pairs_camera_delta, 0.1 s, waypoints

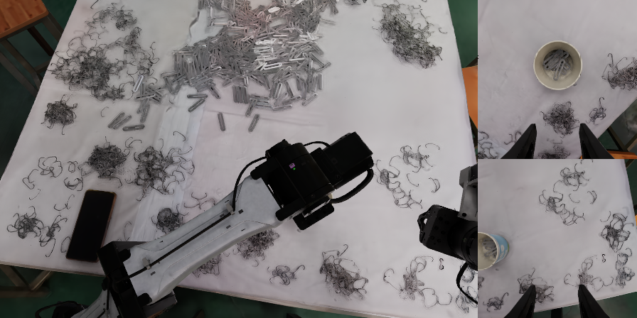R 349 115 540, 12 -3 99, 94 32 -10, 45. L 122 77 590, 21 22 95, 50 82 -30, 45. Camera 761, 1 -35 -93

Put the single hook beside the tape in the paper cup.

done
